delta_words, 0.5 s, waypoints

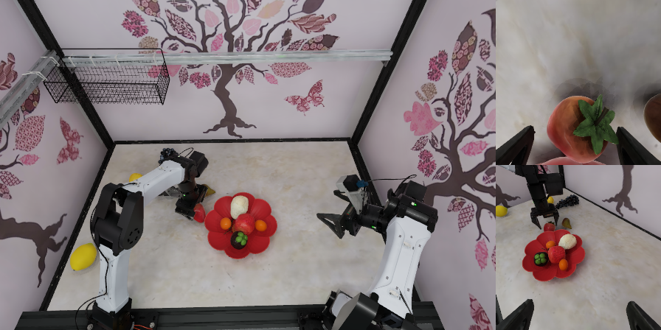R 224 613 367, -69 44 57, 64 2 77, 92. L -195 841 486, 2 100 -2, 31 2 95, 78. Camera 888, 0 77 64, 100 0 0

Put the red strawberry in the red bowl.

R right 0 tipaway 0 open 1 L down 18 away 6 tipaway 1 tipleft 1 close 17
